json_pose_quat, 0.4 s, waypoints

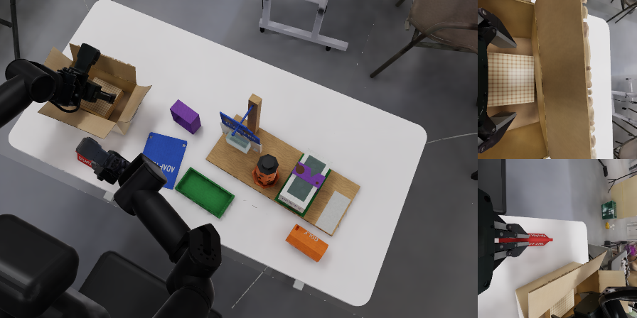R 338 243 55, 1 71 -70, 100 -1 0, 8. L 538 371 48, 44 1 -90, 3 -100 0, 106. Camera 188 -314 1340, 27 15 -95, 49 -87 0
{"right": {"position": [0.338, 0.243, 0.055], "rotation": [0.270, -0.656, -0.650, -0.275], "gripper": 0.008}, "left": {"position": [0.538, 0.371, 0.048], "rotation": [0.003, -0.975, -0.013, -0.224], "gripper": 0.106}}

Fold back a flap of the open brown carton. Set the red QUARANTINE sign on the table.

{"right": {"rotation": [0.269, -0.656, -0.650, -0.275], "gripper": 0.048}, "left": {"position": [0.538, 0.371, 0.046], "rotation": [0.003, -0.975, -0.014, -0.224], "gripper": 0.107}}
